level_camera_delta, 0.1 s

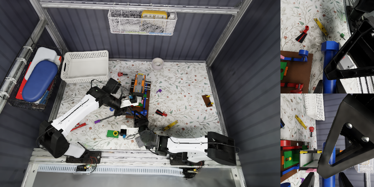R -12 780 300, -41 13 90, 6 -98 17, 36. L -36 778 309, 72 68 -17, -6 -18 -98, 18. Camera 981, 1 88 48, 100 -2 0

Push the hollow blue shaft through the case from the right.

R506498486500500500499 L500500500500500500482
